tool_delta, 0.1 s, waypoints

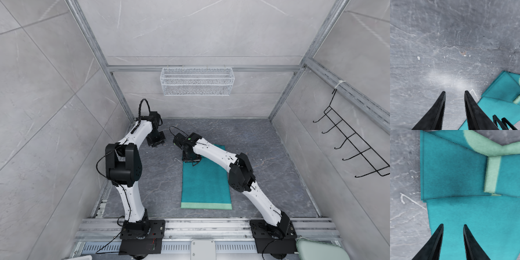R -15 744 381, 2 99 16, 100 -3 2, 34. L -221 702 466, 1 99 12, 91 -6 40, 33. Camera 799, 0 77 64, 100 0 0

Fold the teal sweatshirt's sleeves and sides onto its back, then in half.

R497478494509497504501 L496497490499501500501
